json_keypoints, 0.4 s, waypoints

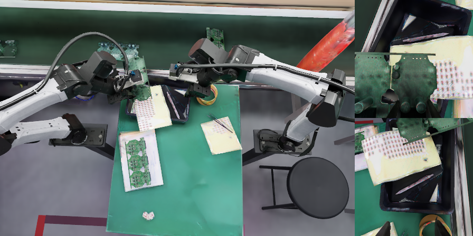R 143 -13 190, 0 52 -85, 100 -4 -3, 47. L 139 187 148, 15 -57 -81, -97 -26 0, 26. Camera -198 13 962, 29 1 -96, 4 -100 0
{"right": {"points": [142.4, -75.7, 292.0, 109.1, -11.3, 190.6, 176.1, -14.3, 188.9]}, "left": {"points": [120.4, 255.7, 244.6, 116.2, 181.3, 147.8, 160.9, 193.3, 147.7]}}

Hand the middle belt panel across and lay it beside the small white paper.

{"right": {"points": [164.7, -47.2, 289.3, 128.0, 18.0, 189.7, 195.3, 17.6, 187.3]}, "left": {"points": [77.0, 220.8, 245.0, 70.5, 144.7, 150.7, 105.5, 149.9, 150.8]}}
